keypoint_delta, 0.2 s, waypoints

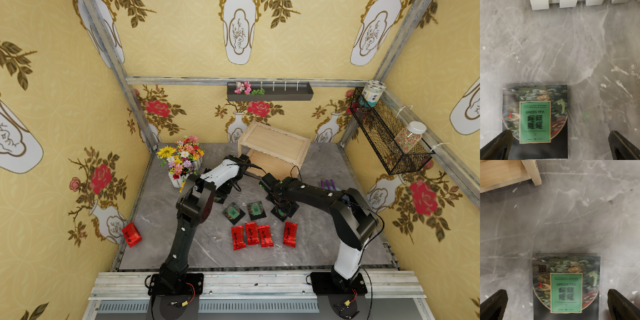R 203 841 428, 24 93 28, 73 2 -68, 91. L -96 838 521, -45 87 19, 29 -6 95, 91. Camera 883, 0 77 64, 100 0 0

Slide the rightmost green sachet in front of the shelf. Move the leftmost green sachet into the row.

R499500498508503497507496495 L495504495488506486492490485
